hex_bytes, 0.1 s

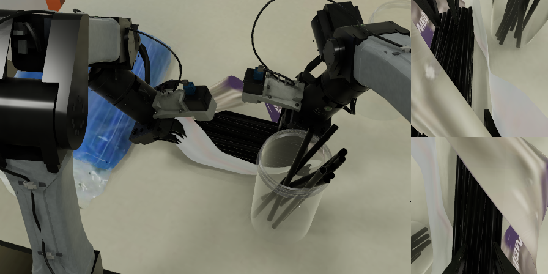R 125 682 482, -41 90 11, 22 -2 97, 29. L -26 688 470, 69 71 -15, -27 6 -96, 13. Camera 752, 0 82 57, 100 0 0

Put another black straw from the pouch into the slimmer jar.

7F9802812800800800ABF800800800800800800DE7
